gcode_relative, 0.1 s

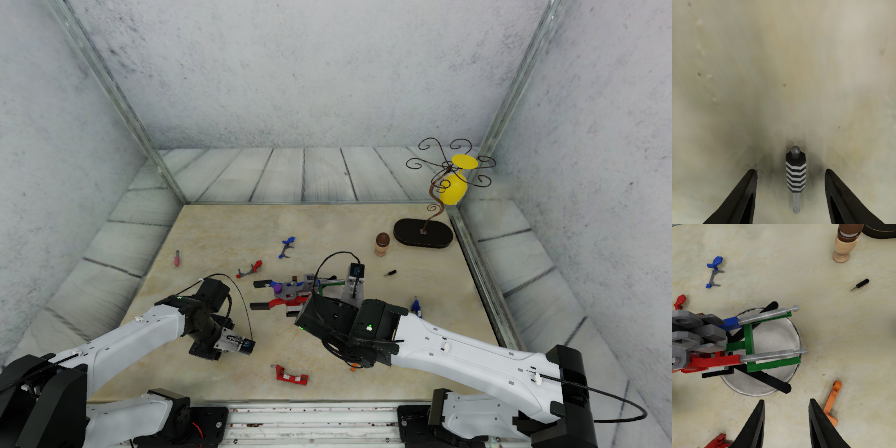R 201 -79 204, 64 4 -77, -10 -99 -14, 32. L 177 258 18, 3 -1 -100, -97 23 -3, 45. Camera -55 -55 792, 66 -1 -75, -1 -100 0

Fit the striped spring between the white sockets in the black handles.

T1 G91 G1 X0.0 Y0.0 Z0.0 A0.0 B0.0 C0.0 S32.3
T2 G91 G1 X0.2 Y0.0 Z-1.9 A0.0 B0.0 C0.0 S46.0
